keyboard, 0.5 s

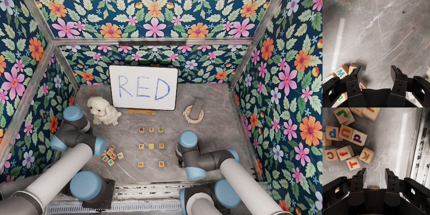R 117 1022 327, -3 100 0, 7 1 -100, 36. L -380 1003 437, 0 100 0, -34 0 94, 53. Camera 1115, 1 84 55, 100 -2 0

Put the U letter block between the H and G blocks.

R> d32 f13 w2 k4 q38 j4
